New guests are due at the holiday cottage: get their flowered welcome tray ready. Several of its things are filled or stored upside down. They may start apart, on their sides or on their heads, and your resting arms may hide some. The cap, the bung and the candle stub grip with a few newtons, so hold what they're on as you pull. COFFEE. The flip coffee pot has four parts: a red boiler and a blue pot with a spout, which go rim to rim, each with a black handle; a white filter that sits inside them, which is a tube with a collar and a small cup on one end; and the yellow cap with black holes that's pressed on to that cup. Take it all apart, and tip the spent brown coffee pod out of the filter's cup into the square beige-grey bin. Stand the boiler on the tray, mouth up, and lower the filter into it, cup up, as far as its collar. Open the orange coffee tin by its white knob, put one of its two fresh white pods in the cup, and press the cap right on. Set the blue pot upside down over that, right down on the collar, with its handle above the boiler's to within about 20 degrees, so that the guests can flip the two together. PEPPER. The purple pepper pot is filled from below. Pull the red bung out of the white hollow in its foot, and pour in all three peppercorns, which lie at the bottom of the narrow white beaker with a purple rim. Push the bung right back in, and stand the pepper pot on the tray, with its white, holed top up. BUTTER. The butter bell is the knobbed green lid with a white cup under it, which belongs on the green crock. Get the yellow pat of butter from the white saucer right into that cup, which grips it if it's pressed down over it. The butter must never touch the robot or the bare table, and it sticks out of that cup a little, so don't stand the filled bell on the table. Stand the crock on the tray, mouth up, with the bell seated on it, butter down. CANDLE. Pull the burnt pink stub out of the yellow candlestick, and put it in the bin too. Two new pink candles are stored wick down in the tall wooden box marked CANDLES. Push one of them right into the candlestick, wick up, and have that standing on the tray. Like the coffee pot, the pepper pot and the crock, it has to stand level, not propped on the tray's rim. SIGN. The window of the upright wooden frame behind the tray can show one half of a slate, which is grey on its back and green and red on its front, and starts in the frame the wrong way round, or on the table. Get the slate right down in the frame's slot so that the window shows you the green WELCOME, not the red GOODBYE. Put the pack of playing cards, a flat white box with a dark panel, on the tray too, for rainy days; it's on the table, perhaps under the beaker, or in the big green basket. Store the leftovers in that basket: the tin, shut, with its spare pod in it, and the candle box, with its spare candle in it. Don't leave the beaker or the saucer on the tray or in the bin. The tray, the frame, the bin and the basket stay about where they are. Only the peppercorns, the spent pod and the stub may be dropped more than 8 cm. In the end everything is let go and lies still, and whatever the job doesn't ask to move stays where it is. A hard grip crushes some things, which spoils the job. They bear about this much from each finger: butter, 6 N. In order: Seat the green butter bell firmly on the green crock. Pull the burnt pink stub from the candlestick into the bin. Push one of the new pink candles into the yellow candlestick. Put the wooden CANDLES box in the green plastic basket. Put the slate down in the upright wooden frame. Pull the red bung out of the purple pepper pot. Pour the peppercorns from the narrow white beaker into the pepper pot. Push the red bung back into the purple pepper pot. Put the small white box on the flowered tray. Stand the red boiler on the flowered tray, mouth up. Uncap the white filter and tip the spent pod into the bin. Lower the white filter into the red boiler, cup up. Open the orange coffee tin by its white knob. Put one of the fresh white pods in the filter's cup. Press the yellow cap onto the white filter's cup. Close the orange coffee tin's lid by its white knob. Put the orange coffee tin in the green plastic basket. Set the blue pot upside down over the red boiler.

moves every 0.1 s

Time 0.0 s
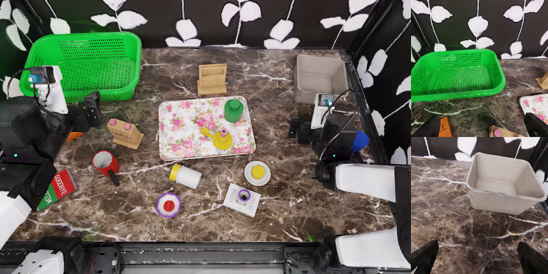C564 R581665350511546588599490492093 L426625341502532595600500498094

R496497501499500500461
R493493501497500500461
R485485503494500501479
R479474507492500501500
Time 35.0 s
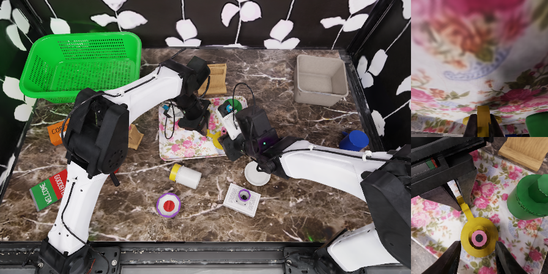C564 R516672337460573556582500558040 L502681344535592486542498591012

R492500512503500501500
R493499509
R495497507
R495496507
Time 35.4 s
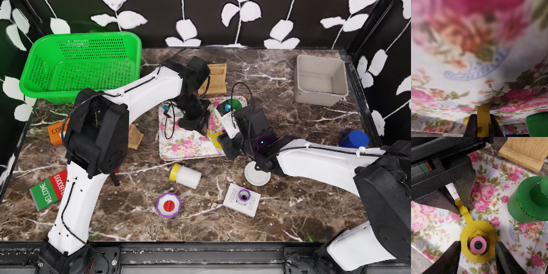C564 R516673338460573556582500558040 L502681344535592485542498591012

R495496506
R495497506
R496497505
R498499503
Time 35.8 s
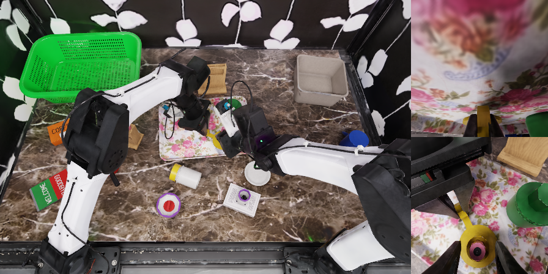C564 R515672340460571557582500558040 L502681343535592485542498591012

hold
hold
hold
hold
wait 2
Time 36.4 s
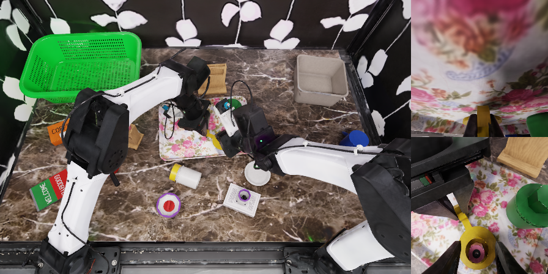C564 R515672340460571558582500558040 L502681343535592485542499591012

R499500499500500500467
R500500499500500500467
R500500499500500500484
R501500500500500500493
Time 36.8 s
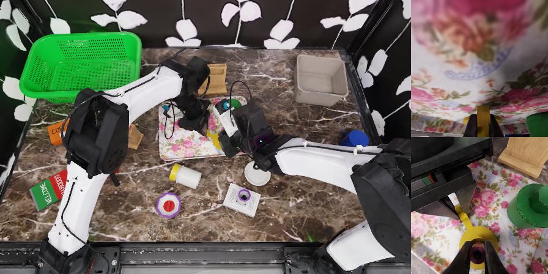C564 R514672340460571558582500558015 L502681343535592485542499591012

R501500500500500500493
R500500500500500500493
L499502500
L497505499499500502490
L496508498
L494510498499500503490
R501498500 L494510498499500503490
R501495500 L494509498499500503490
R501492500 L495510498499500503490
R501488501 L495510498499500503490
R501485500 L495509498499500503490
R501481500 L494509498499500503490
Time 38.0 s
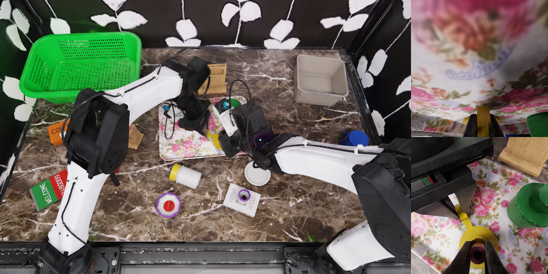C564 R515672339460572556582500558015 L502681343535592485542499591012

R501477501 L496507499
R501475501 L497506499499500502490
R500478501 L497505499
R500480501 L497504499500500501490
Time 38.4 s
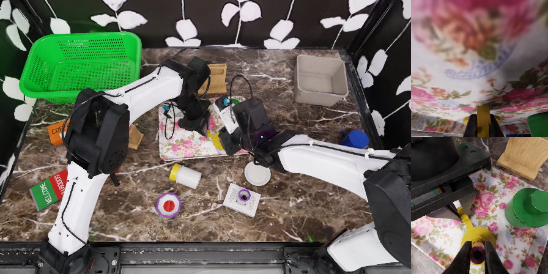C564 R515668339460572557582500558015 L502681343535592485542499591012

R500482501 L498503499
R500482501 L499502499
R500481501 L500500500500500500490
R501482500 L500499500
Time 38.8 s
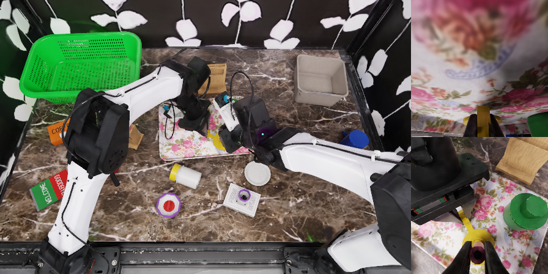C564 R514665340460572557582499558015 L502681343535592485542499591012

R502485499
R502489498
R502491498
R502492498
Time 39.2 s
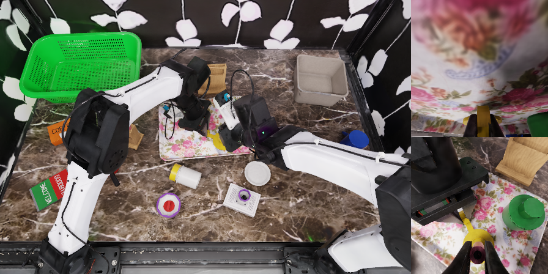C564 R514664340460572557582499558015 L502681343535592485542499591012

R502492499
R501491500
R501492500
R500495500
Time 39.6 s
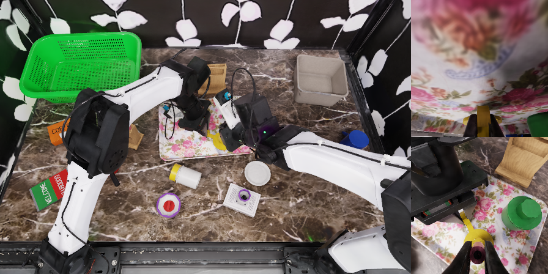C564 R514662340460571558582499558015 L502681343535592485542499591012

hold
hold
hold
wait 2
R508493504500503499490 L500499501500500499518
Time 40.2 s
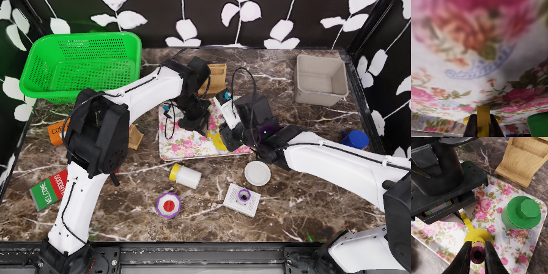C564 R515662340460571557581499558015 L502681343535592485542499591013

R516486508499505498490 L500499501500500499518
R525478513499507497490 L500499500500500499515
R531475517498509496490
R535480517496509495490 L498495501
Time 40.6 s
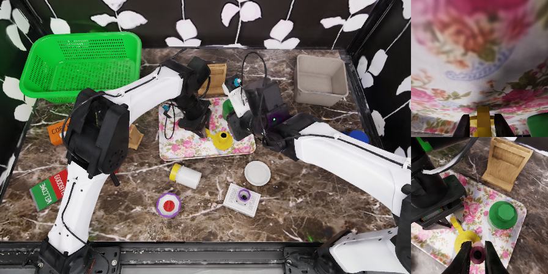C564 R521653345464571561585499552015 L502681343535593485542499591028

R536487516494508494490 L496492503
R539494516493508494490 L493484503
R538498516493507494490 L492476505
R538503517493507494490 L490468508
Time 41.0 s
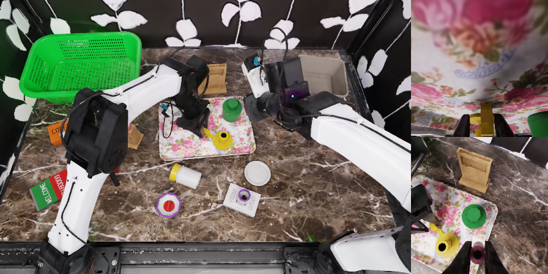C564 R533646353473573563590496543015 L500679343534593484542501591028

R536508519492506494490 L489462508
R536513519491506495490 L492469505
R536514519491506496490 L495476501
R536514518491505496490 L498482500
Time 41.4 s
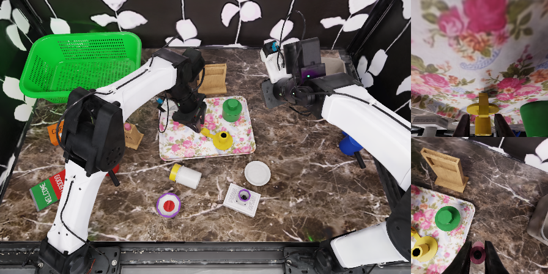C564 R546645361482577562593494535015 L498675344533593483542502591028

R536514518492505497490 L500482501502500498500
R536514518492505497490 L501482503503500498500
R536515517492505498490 L501482504504500497500
R536515516492504498490 L501483504504500497500
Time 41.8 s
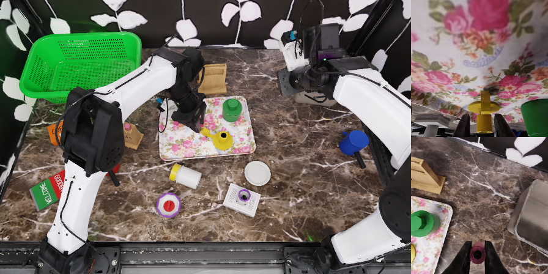C564 R558645368489579560596492528015 L498673344533593483542501591028

R536516515492504498490 L501486503503500498500
R537517514491504499490 L501493502
R537519514491505499490
R537521514491505499490 L500503500
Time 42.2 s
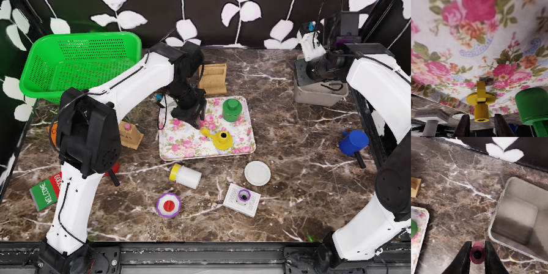C564 R572646374495581558597491521015 L498670345535593486542498591028

R536522513491505499490 L500503500
R536523513491504500490 L500503500
R536524513492504500490 L500503500
R536527514492504501490 L500503500
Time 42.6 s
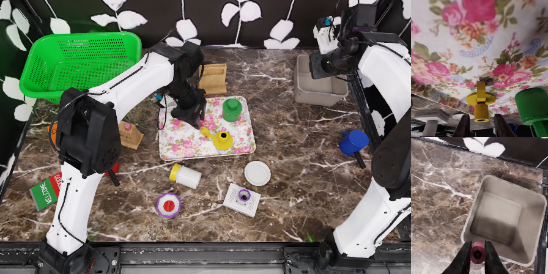C564 R585648380500584555598491515015 L498670345535593486542498591028

R534530514492504501490 L500503500
R527534515492503501490 L500503500
R520536513492503501490 L500503500
R513535510493502501490 L500503499
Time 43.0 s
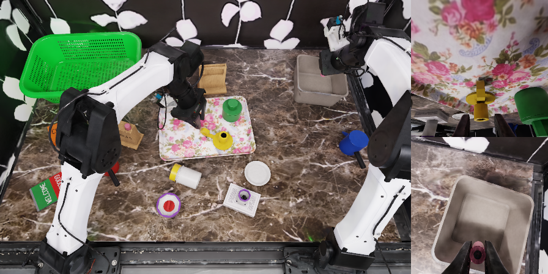C564 R594653386502585552599491511015 L498669345535593486542498591028

R506533507494501501490 L500503499
R502531505495500501490 L500503499
R500528505496500501490 L500503499
R500526506497500501490 L500503499
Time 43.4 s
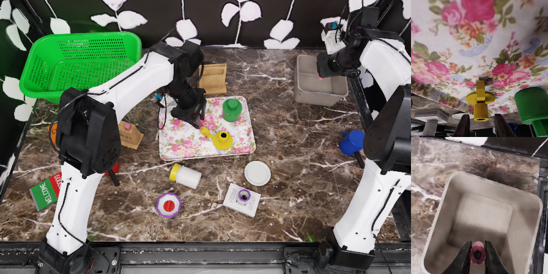C564 R595659388502587549599491511015 L498669345535593486542498591028

R500523506 L500503499
R500522505 L500503499
R499522504 L500503499
R499523503 L500503499
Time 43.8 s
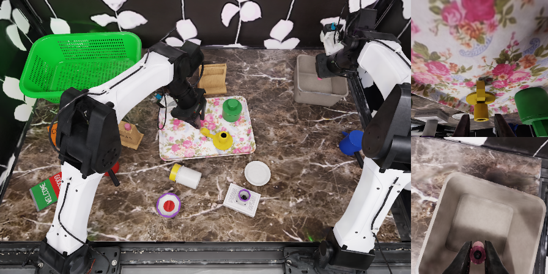C564 R595660389502587550599491511015 L498670345535593486542498591028

R499526501 L500503499
R500527499496500501490 L500502499
R499527497496500501490
R499526496495500501490
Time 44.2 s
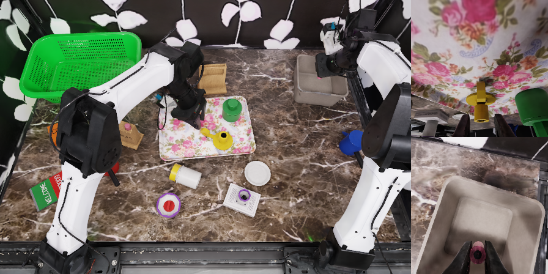C564 R596661390503586551599491510015 L498670345535593485542498591028

R499525496495500501490
R499524496495500501490
R499524496495500501490
R499522496496500501490
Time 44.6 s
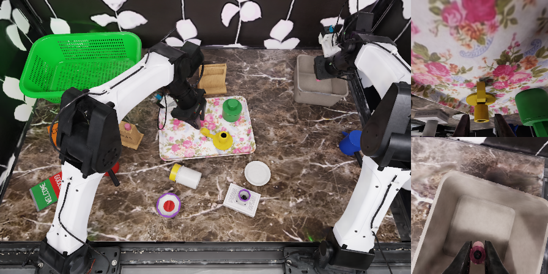C564 R596664390502587549599491511015 L498670345535593485542498591028

R499514497
R499505499
R499498501
R500498501
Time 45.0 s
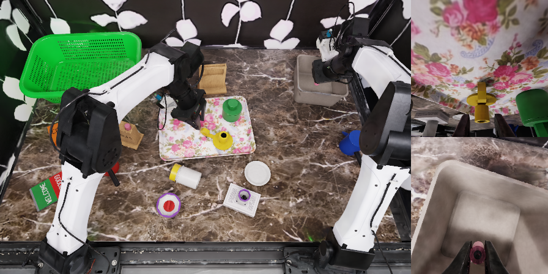C564 R595667389502588548599492511015 L498670345535593485542499591028

hold
hold
hold
hold
R500499500500500501518 L493493501502501502511
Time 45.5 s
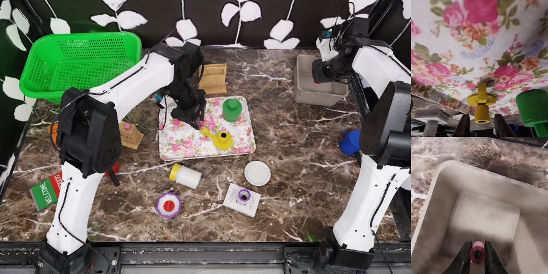C564 R595667389502588548599492511016 L498670345535593485542499591031

R500498500500500501518 L487486501503501505511
R499498500500500500514 L476478502506502510506
L467469503508502514500
R500495498 L460461505511503516500
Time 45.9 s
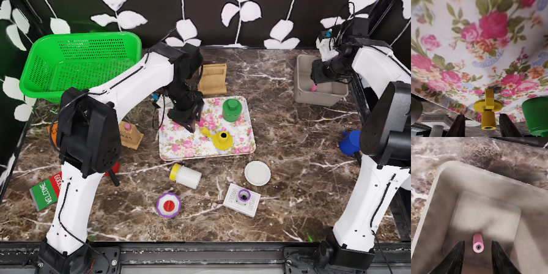C564 R595667389501588548599492511031 L493670344526595485544503590039

R501492496 L456453507514503516500
R503485492 L452453506516503517500
R503479488 L450457504516504518500
R502470484 L447466501514504520500
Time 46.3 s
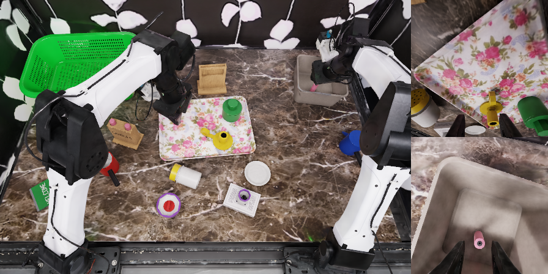C564 R595667388501588547599493511031 L482660345512599496546498589039

R502462482 L446473500513504522500
R502467487 L445476500513504522500
R501477491 L445475500514504522500
R501489493 L445473501515504521500
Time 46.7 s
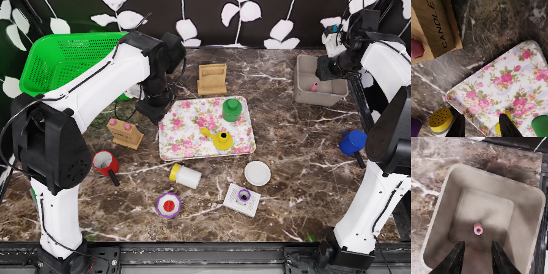C564 R595659385502588548599492511031 L468658343492600503550501587039

R501493494 L446473503517504521500
R501493495 L446476503518504521500
R501492496 L448479503517504521500
R501492496 L462481507515503516500
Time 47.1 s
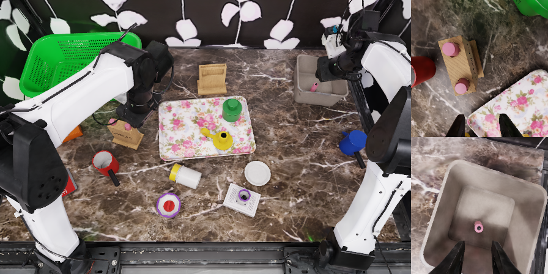C564 R595659384502588547599492511031 L454656340475596513553502585039

R501492498 L467483509515503514500
R501494499 L470486508514503513500
R500497500 L469487504513503513500
L473485507512502511500
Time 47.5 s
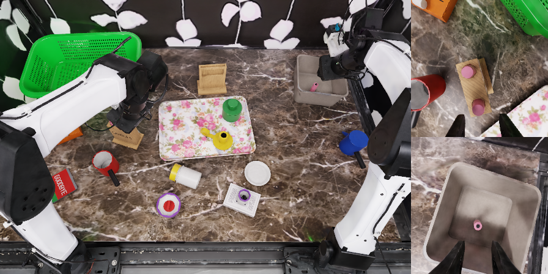C564 R596657384502588548599492511031 L447657338465592520555503583039

L477484508512502509500
L480485508511501508500
L482487506510501508500
L483486506510501507500
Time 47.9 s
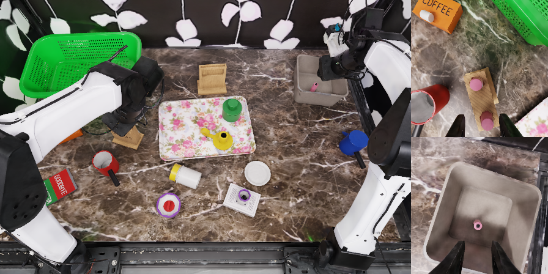C564 R596657384502588548599492511031 L443658338461589524556503583039

L484486506510501507500
L484486506510501506500
L485485506509500506500
L487484507508500505500
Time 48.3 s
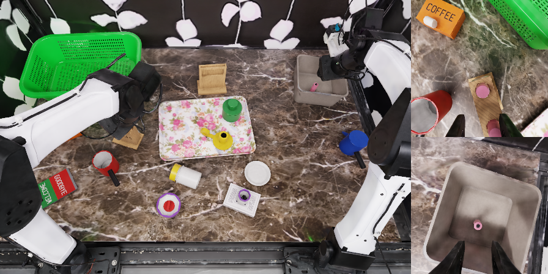C564 R596657384502588548599492511031 L440659338458587527557502582039

L490483507508500504500
L491483506507500504500
L492483505506500503500
L492483505506500503500
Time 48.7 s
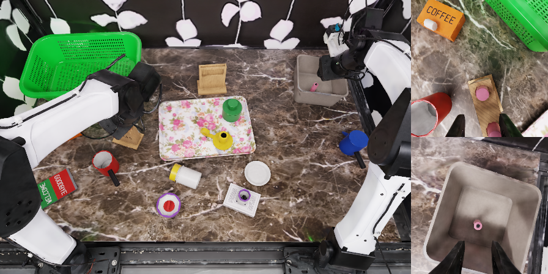C564 R596657384502588548599492511031 L440659338457586528557502582039

L492483505506500503500
L493485505506500503500
L495491504504500502500
L498497502
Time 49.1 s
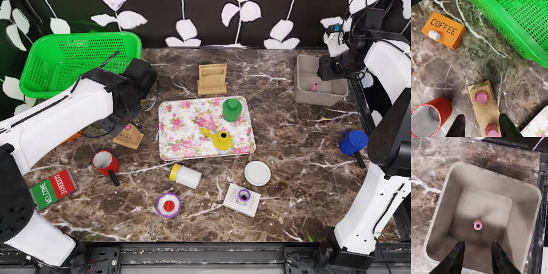C564 R596657384502588548599492511031 L438654339455583533557499582039

hold
hold
hold
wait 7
L498507502
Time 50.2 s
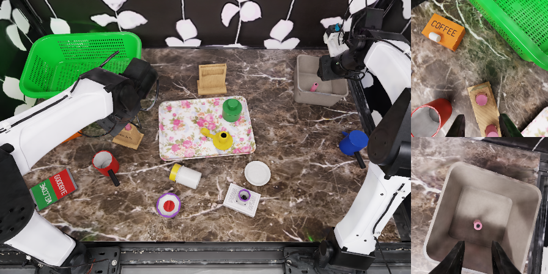C564 R596657384502588548599492511031 L438654340455583533557498582039

L495511504
L495511505
L495511506
L497511506
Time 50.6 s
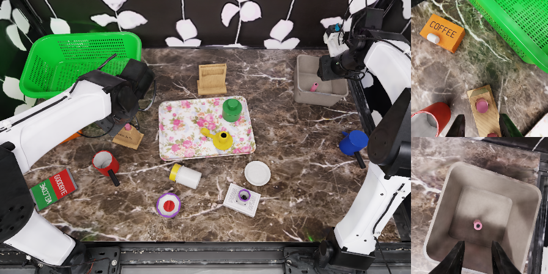C564 R596657384502588548599492511031 L436656341455583534557498582039

L497513504
L497513503
L497514504
L497514504
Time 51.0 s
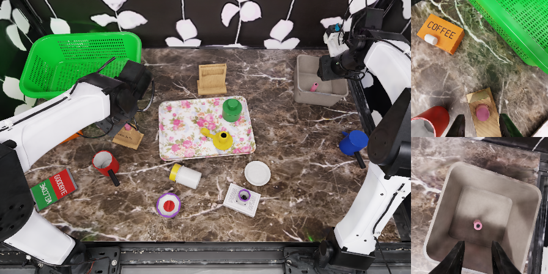C564 R596657384502588548599492511031 L435658342455582534557497582039

L497514504
L499511503
L500509502
L501507501
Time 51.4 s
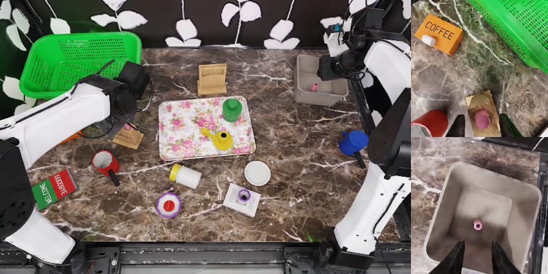C564 R596657384502588548599492511031 L434659342455582534557497582039

L501507500
L501507500
L501507500
L501507500
L500504500
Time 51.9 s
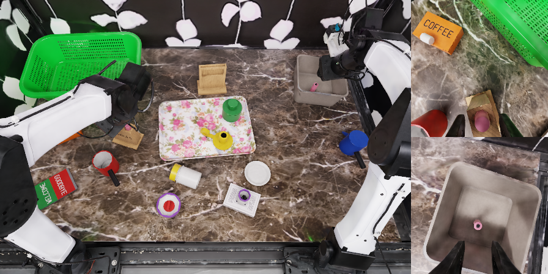C564 R596657384502588548599492511031 L434661342455583533557499582039

hold
hold
hold
hold
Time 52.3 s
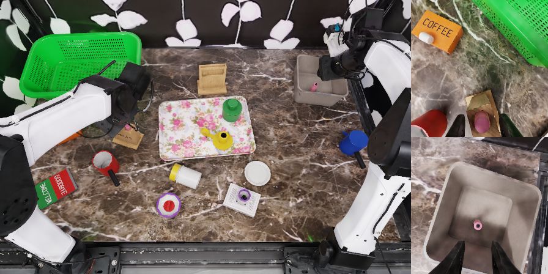C564 R596657384502588548599492511031 L434661342455583533557499582039

L500500500499500501468
L500500500499500501468
L500500500500500501484
L500499500500500500493
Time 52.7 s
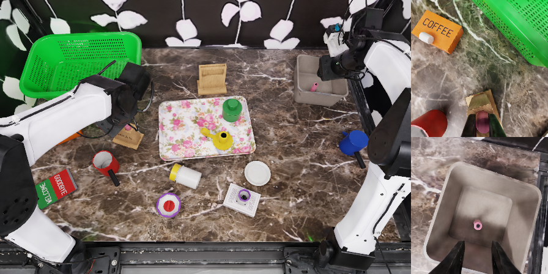C564 R596657384502588548599492511031 L434661342455583533557499582015

L500499500500500500493
L500500500500500500493
L500495500
L500490501
L501483500
L502476501
L502472500
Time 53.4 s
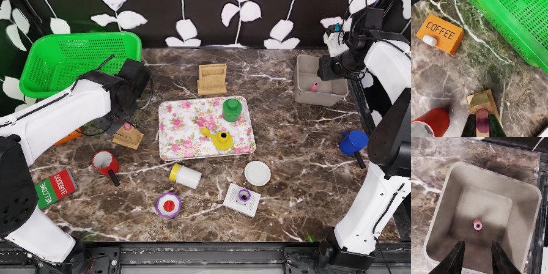C564 R596657384502588548599492511031 L434658343455583532557500582015

L501469500
L501468499
L501466499
L501465498503500499490
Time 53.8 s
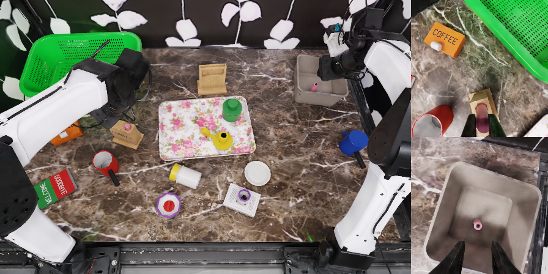C564 R596657384502588548599492511031 L434651343454584531557501582015

L500464498503500499490
L500464497503500499490
L499461497503500499490
L499461496503500499490
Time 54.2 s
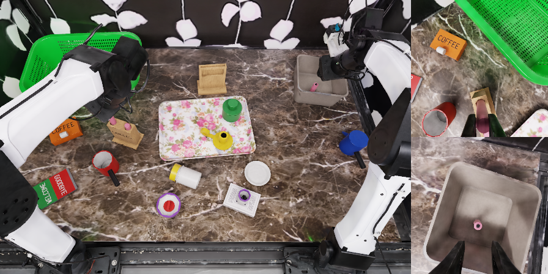C564 R596657384502588548599492511031 L434644344454584531557501582015

L499461496503499499490
L499470495503500499490
L499479494
L498488494
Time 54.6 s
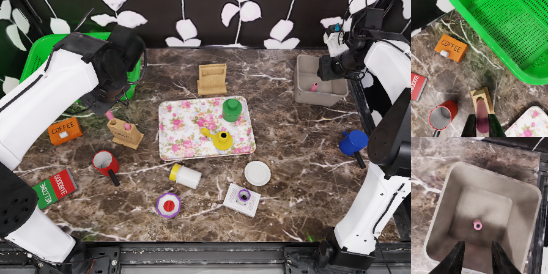C564 R596657384502588548599492511031 L434638343455584531557501582015

L499488495503499499490
L500488497503499499490
L500488497504500499490
L500488498504499499490
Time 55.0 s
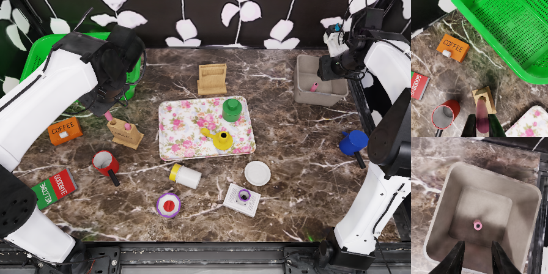C564 R596657384502588548599492511031 L434637343455584531557501582015

L500490499504499499490
L500495500
hold
hold
